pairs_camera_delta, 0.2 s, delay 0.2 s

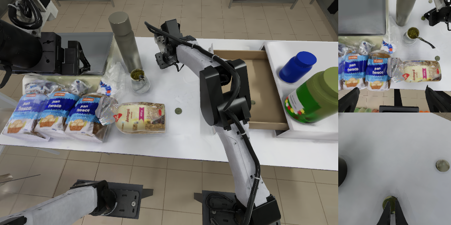R -29 -238 719, -32 -12 94, 87 -44 24, 5. L -232 -103 342, 6 -3 100, 100 3 -6, 92. Camera 566, -3 -44 -90

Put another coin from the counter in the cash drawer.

R: position x=+1 y=+3 z=+2 rotation rx=-0.3 ry=+0.2 rz=-0.1 grip=-5 | L: position x=+0 y=+0 z=+0 rotation rx=+0.1 ry=+0.0 rz=+0.0
